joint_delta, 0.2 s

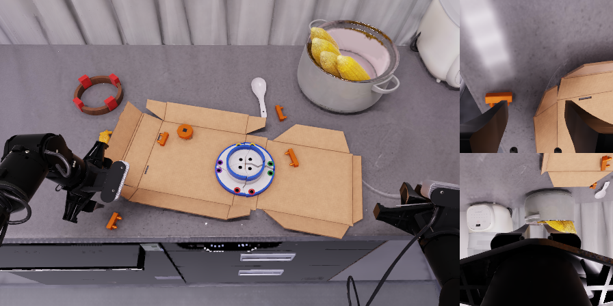R joints -15 31 -32 11 33 -10, 219 -335 195, 88 -15 -44, 18 98 3, 17. L joints -4 85 -62 -5 64 104, 291 262 80, 17 -10 -98, 94 -28 20, 61. Camera -8 -2 711, 52 -2 -85, -3 -100 0

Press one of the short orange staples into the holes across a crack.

R495519504488448499499 L498520551480544535501
